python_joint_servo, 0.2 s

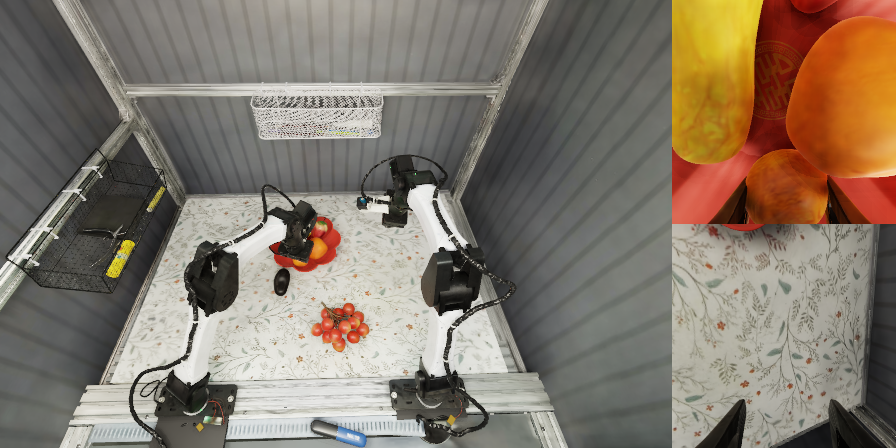R joints 7 115 115 -68 -4 -76, 462 -238 192, 36 12 -93, 93 -14 34, 58. L joints -32 131 110 -59 -2 -12, 413 52 45, 15 -6 -99, -34 -94 0, 46. Camera -129 -63 893, 63 -1 -78, -2 -100 -1
right.servo_j([0.114, 2.004, 1.999, -1.180, -0.064, -1.322])
right.gripper.move(0.058)
left.servo_j([-0.557, 2.279, 1.915, -1.037, -0.028, -0.211])
left.gripper.move(0.046)

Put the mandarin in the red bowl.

right.gripper.move(0.059)
left.servo_j([-0.557, 2.281, 1.926, -1.034, -0.033, -0.212])
left.gripper.move(0.000)
